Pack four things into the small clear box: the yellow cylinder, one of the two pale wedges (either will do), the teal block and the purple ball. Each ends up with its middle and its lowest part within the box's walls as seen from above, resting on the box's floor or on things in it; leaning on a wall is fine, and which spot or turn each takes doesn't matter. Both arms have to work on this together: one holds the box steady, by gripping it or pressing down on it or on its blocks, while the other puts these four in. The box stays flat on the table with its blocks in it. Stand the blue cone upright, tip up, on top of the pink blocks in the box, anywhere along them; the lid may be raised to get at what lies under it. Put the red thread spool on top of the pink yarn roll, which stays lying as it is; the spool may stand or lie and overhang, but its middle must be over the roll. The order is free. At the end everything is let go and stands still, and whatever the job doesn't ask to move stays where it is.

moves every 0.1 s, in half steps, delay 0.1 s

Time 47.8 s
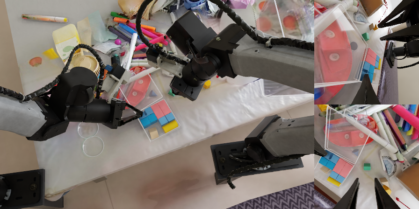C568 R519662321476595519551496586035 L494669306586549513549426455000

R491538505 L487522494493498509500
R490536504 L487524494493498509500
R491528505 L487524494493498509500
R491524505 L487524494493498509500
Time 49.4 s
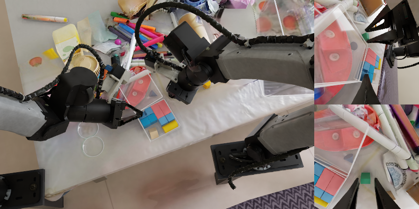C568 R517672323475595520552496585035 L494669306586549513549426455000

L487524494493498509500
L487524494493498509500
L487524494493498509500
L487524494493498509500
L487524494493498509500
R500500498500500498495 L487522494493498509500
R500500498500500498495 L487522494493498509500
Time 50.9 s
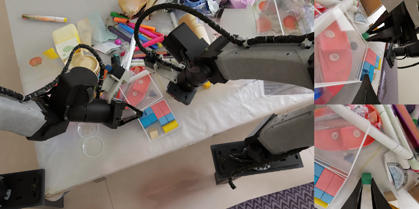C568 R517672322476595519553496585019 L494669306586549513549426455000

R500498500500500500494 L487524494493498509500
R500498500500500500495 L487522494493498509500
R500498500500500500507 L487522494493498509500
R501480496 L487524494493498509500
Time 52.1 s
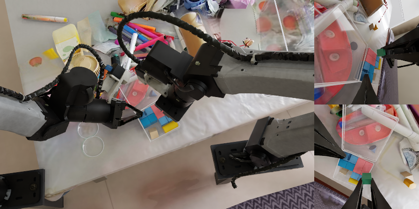C568 R512663306485598516566498575019 L494669306586549513549426455000

R493478469504550497500 L487522494493498509500
R492478475506546501500 L487524494493498509500
R488480472508540501500 L487524494493498509500
R491484479506534501500 L487524494493498509500
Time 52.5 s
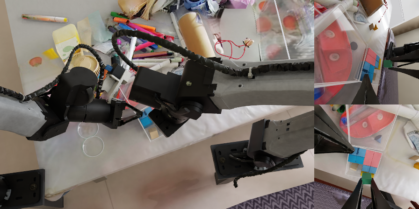C568 R510660298490598519578496562019 L494669306586549513549426455000

R490490487508532501500 L487522494493498509500
R493496491508528501500 L487524494493498509500
R491498491508524501500 L487522494493498509500
R489498494507522503500 L487522494493498509500
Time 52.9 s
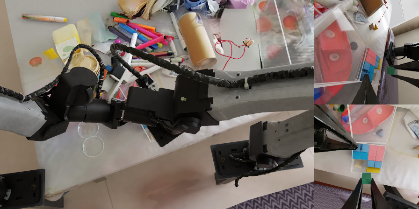C568 R508660293493597522585495553019 L494669306586549513549426455000

R489498496507520503500 L487522494493498509500
R487496494507518505500 L487524494493498509500
R485496494509516505500 L487524494493498509500
R486496498507512503500 L487524494493498509500
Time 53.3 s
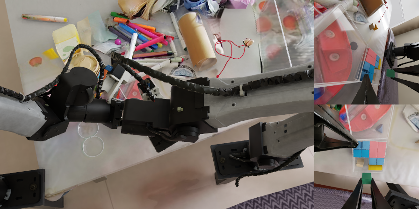C568 R508661291494597523588494547019 L494669306586549513549426455000

R488494504507510503500 L487522494493498509500
R489492510507508503500 L487524494493498509500
R489490510507504503500 L487524494493498509500
R489490508505504503500 L487524494493498509500
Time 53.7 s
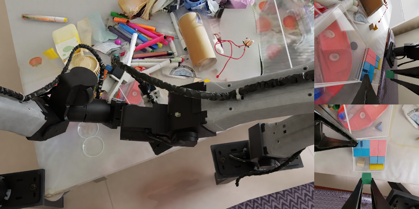C568 R507661290495597524590494543019 L494669306586549513549426455000

R489492508505502503500 L487524494493498509500
R491494505 L487522494493498509500
R495498505 L487522494493498509500
R496498503 L487524494493498509500
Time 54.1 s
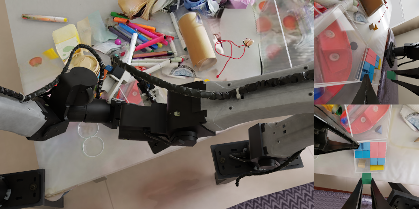C568 R506660291494596526590494542019 L494669306586549513549426455000

L487524494493498509500
L487522494493498509500
L487524494493498509500
L487524494493498509500
R498510500 L487522494493498509500
R496520503 L487524494493498509500
R497528505 L487522494493498509500
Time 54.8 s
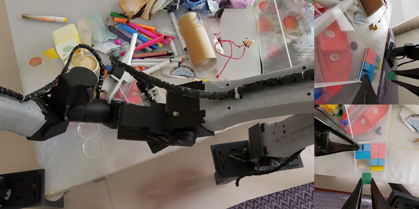C568 R506660291494596527590494542019 L494669306586549513549426455000

R501532504 L487522494493498509500
R507534503 L487524494493498509500
R507532503 L487524494493498509500
R507530505 L487524494493498509500
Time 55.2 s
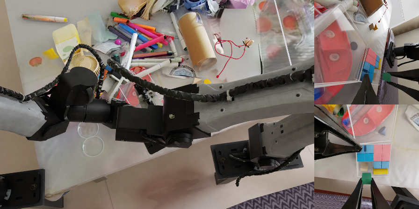C568 R504663291492596527591495542019 L494669306586549513549426455000

R507530505 L487522494493498509500
R511528504 L487524494493498509500
R513522504 L487522494493498509500
R513518504 L487524494493498509500
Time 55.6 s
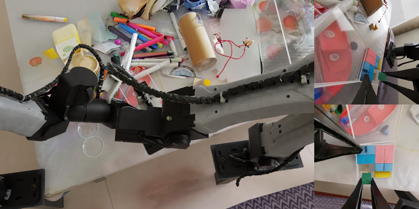C568 R503666291492596527591496542019 L494669306586549513549426455000

R512514502 L487524494493498509500
R514514502 L487522494493498509500
R516516502499498494500 L487524494493498509500
R516516502499498494500 L487524494493498509500
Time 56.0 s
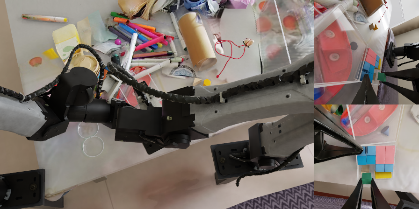C568 R503666292491596527591497542019 L494669306586549513549426455000

R514512502 L487524494493498509500
R508506501 L487524494493498509500
L487522494493498509500
L487524494493498509500
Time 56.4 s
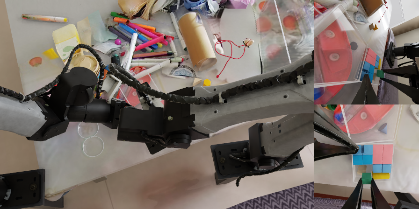C568 R505667292493596527590494542019 L494669306586549513549426455000

L487524494493498509500
L487524494493498509500
L487524494493498509500
R500500498500500500514 L487522494493498509500
R500500498500500500510 L487522496493498509500
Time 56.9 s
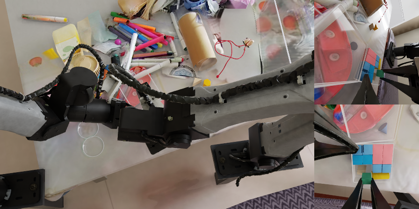C568 R505668292494596527590494543021 L494669306586549513549426455000

R500500498500500500506 L487524494493498509500
L487524494493498509500
L487524494493498509500
L487524494493498509500
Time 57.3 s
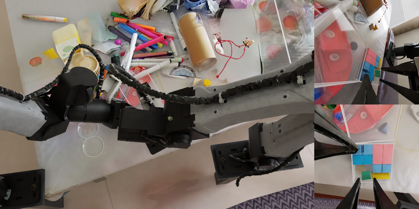C568 R505668292494596527590494543029 L494669306586549513549426455000

R502478500 L487524494493498509500
R506458499500504500500 L487522494493498509500
R508446527500516500500 L487524494493498509500
R507440556503526504500 L487524494493498509500
R509448571503532504500 L487524494493498509500
R516460578504534499500 L487524494493498509500
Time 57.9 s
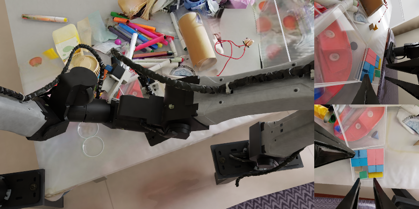C568 R506662297496596527593494535029 L494669306586549513549426455000

R514464581504532499500 L487524494493498509500
R510468579504530501500 L487524494493498509500
R509472584506530499500 L487524494493498509500
R509476586506530497500 L487524494493498509500
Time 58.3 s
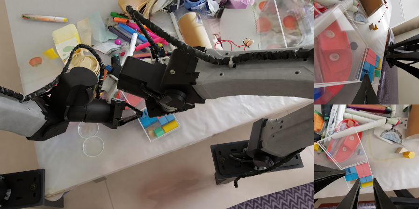C568 R508659309500596528599495516029 L494669306586549513549426455000

R507476582506528497500 L487522494493498509500
R503474587506530497500 L487524494493498509500
R499474587506534497500 L487524494493498509500
R498478577506530497500 L487524494493498509500
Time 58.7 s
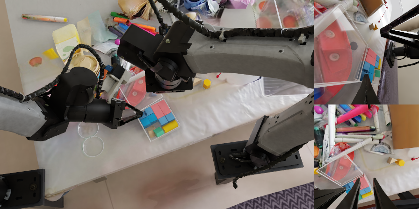C568 R508657322506596528600494498029 L494669306586549513549426455000

R485480575506534497500 L487524494493498509500
R475482575505538495500 L487522494493498509500
R475484563506534497500 L487524494493498509500
R466488558508538497500 L487524494493498509500
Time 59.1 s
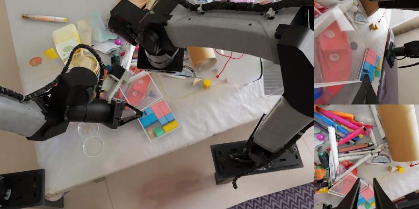C568 R504656334512596527598493482029 L494669306586549513549426455000

R462490552505540495500 L487524494493498509500
R457490551505538495500 L487524494493498509500
R451494548507540495500 L487522494493498509500
R452494542507542493500 L487522494493498509500
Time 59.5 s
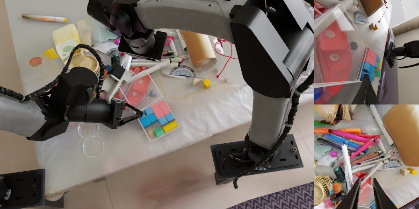C568 R495656343516595526594493466029 L494669306586549513549426455000

R450494542507540493500 L487524494493498509500
R448496540507540493500 L487524494493498509500
R455496533507540491500 L487524494493498509500
R458496531509538491500 L487524494493498509500
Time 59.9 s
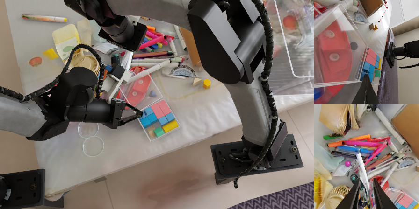C568 R483657352520595525586495449029 L494669306586549513549426455000

R478496517506530489500 L487524494493498509500
R492500511504524487500 L487522494493498509500
R498502510504522487500 L487524494493498509500
R494506513504518489500 L487524494493498509500
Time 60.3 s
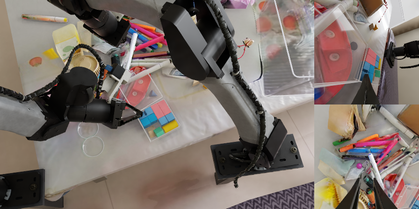C568 R476657356524594524579496439029 L494669306586549513549426455000

R498508510504516489500 L487522494493498509500
R501506506502512490500 L487524494493498509500
R501502506502512490500 L487524494493498509500
R501502506502510490500 L487522494493498509500
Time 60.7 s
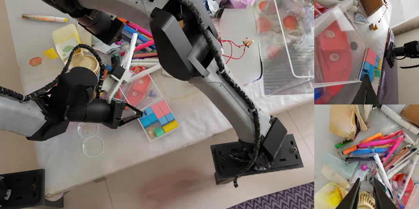C568 R472659359526594524573497432029 L494669306586549513549426455000

R503502506504510489500 L487524494493498509500
R505506503502510488500 L487522494493498509500
R510502498502508488500 L487524494493498509500
R512500496502504490500 L487522494493498509500
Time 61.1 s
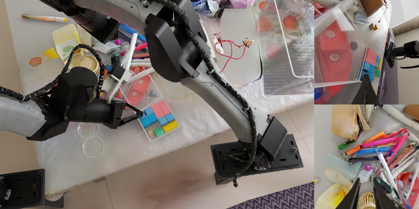C568 R469660361527593524571498429029 L494669306586549513549426455000

R519498491500502488500 L487522494493498509500
R517498493500502490500 L487524494493498509500
R516496496503502491500 L487524494493498509500
R514496498503502491500 L487524494493498509500
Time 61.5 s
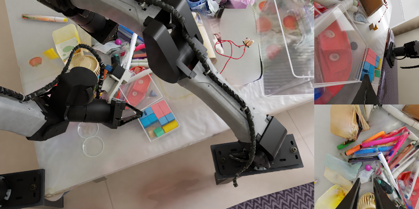C568 R470661361528593523570496429029 L494669306586549513549426455000

R512496496501500492500 L487524494493498509500
R508494497 L487524494493498509500
R504496499 L487522494493498509500
L487524494493498509500
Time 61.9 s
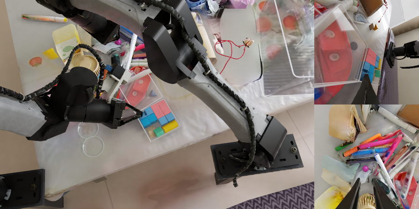C568 R471660361532592524569494428029 L494669306586549513549426455000

R500504502 L487522494493498509500
R498504502 L487524494493498509500
R498504502 L487524494493498509500
L487524494493498509500
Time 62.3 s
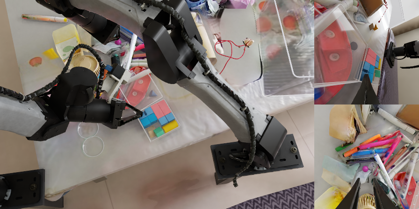C568 R471660361532592524569494428029 L494669306586549513549426455000

L487524494493498509500
L487524494493498509500
L487524494493498509500
R498518502 L487524494493498509500
R499536504 L487524494493498509500
R498536502 L487524494493498509500
R497536507 L487524494493498509500
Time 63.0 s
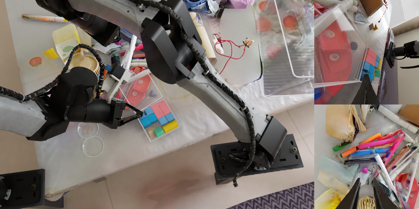C568 R472662361533591523569493428029 L494669306586549513549426455000

R491526509505500507500 L487524494493498509500
R494528511505500507500 L487524494493498509500
R493520509505500507500 L487522494493498509500
R490504514505500509500 L487522494493498509500
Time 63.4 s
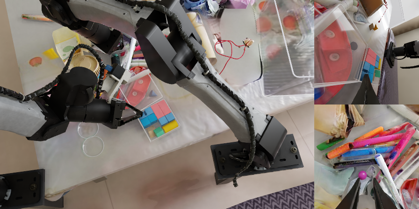C568 R473671360536591522569490429029 L494669306586549513549426455000

R492500511505500509500 L487524494493498509500
R494500511505500509500 L487524494493498509500
R498504510503500508500 L487524494493498509500
R498500512503500508500 L487524494493498509500
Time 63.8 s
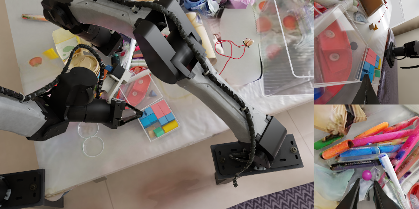C568 R472674360535591523569492428029 L494669306586549513549426455000

R498500510503500508500 L487524494493498509500
R498500510503500506500 L487524494493498509500
R497500509501500506500 L487524494493498509500
R497500509 L487524494493498509500
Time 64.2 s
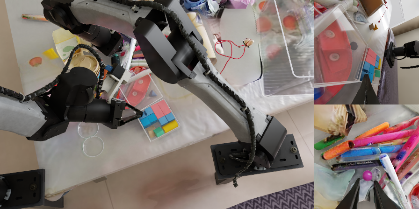C568 R472674361534591524569493428029 L494669306586549513549426455000

R499500506 L487524494493498509500
R499500506 L487524494493498509500
R501500504 L487524494493498509500
R501500504 L487524494493498509500
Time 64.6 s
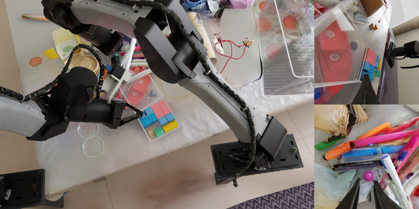C568 R472674361534591524569494428029 L494669306586549513549426455000

L487524494493498509500
L487524494493498509500
L487524494493498509500
L487522494493498509500
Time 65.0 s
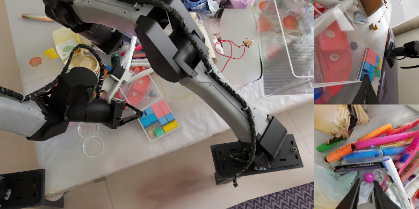C568 R472674362532591525570495428029 L494669306586549513549426455000

L487524494493498509500
L487522494493498509500
L487524494493498509500
L487524494493498509500
R506498497 L487522494493498509500
R512498498 L487524494493498509500
R514498500 L487524494493498509500
R512498500 L487524494493498509500
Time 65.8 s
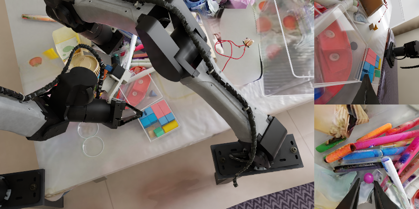C568 R473674362531592524570495428029 L494669306586549513549426455000

R508498501 L487524494493498509500
R506498501 L487524494493498509500
R506498501 L487524494493498509500
R506498501 L487524494493498509500
R506498501 L487522494493498509500
R506498501 L487524494493498509500
R506498501 L487524494493498509500
R504498499 L487524494493498509500
R504498499 L487524494493498509500
R504498499 L487524494493498509500
R504498499 L487524494493498509500
L487524494493498509500
L487524494493498509500
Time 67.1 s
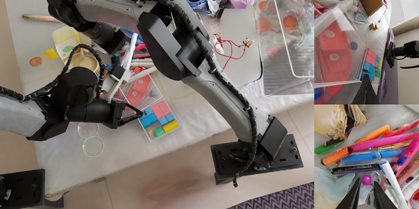C568 R474674362531592524570495428029 L494669306586549513549426455000

L487524494493498509500
L487524494493498509500
L487524494493498509500
L487524494493498509500
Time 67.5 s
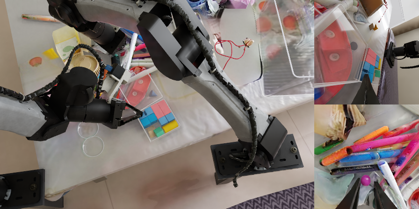C568 R474674362532592524570494428029 L494669306586549513549426455000

L487524494493498509500
R498500500502500502495 L487524494493498509500
R498500500502500502495 L487524494493498509500
R496500501500500502494 L487522494493498509500
R492500503501500504494 L487524494493498509500
R492500503501500504494 L487524494493498509500
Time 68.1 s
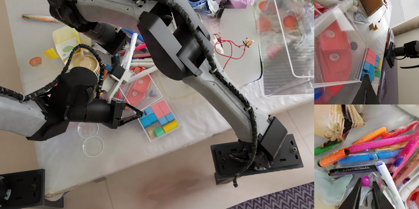C568 R475674362533591524570493428024 L494669306586549513549426455000

R492500503501500504494 L487524494493498509500
R492500503501500504494 L487524494493498509500
R492500503501500504494 L487524494493498509500
R492500501501500504495 L487524494493498509500
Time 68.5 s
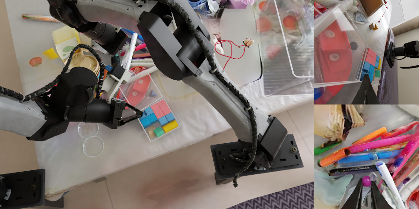C568 R475674362533591524570493428019 L494669306586549513549426455000

R492500501501500504507 L487524494493498509500
R490476498 L487524494493498509500
R485454494501498504500 L487524494493498509500
R489412481501494504500 L487524494493498509500
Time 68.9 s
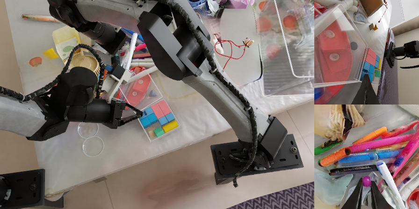C568 R474673362532592524570495428018 L494669306586549513549426455000

R503382467498492500500 L487522494493498509500
R537392450495488497500 L487524494493498509500
R557406439495486497500 L487524494493498509500
R575432434495484497500 L487524494493498509500
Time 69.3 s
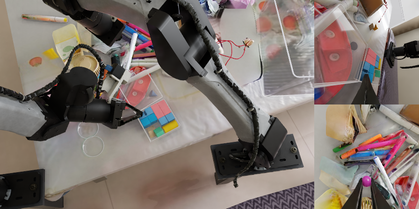C568 R475660359529593525571496430018 L494669306586549513549426455000

R548462458498488498500 L487524494493498509500
R541486465498486502500 L487524494493498509500
R547498464498486502500 L487524494493498509500
R567498451496484501500 L487524494493498509500
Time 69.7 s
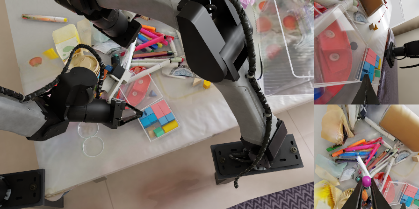C568 R485653351529593524575494434018 L494669306586549513549426455000

R541484467501488504500 L487524494493498509500
R538482470503486508500 L487522494493498509500
R545490465503486506500 L487524494493498509500
R565498448498484502500 L487524494493498509500
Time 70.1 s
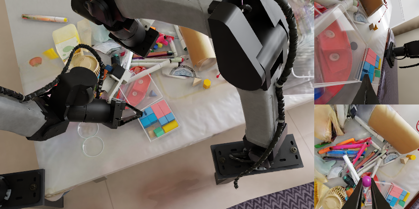C568 R495652344526593524579494439019 L494669306586549513549426455000

R543492463501488504500 L487524494493498509500
R528494455501486506500 L487524494493498509500
R519504442499484504500 L487524494493498509500
R528512421496482503500 L487522494493498509500
